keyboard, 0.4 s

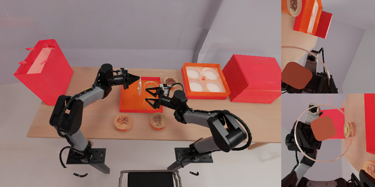R 58 704 465, -92 5 40, 3 100 -4, 93. L 2 652 549, 97 9 24, 1 -95 31, 3. Camera 909, 2 83 56, 100 -3 0

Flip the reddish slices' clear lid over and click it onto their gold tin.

L> x3
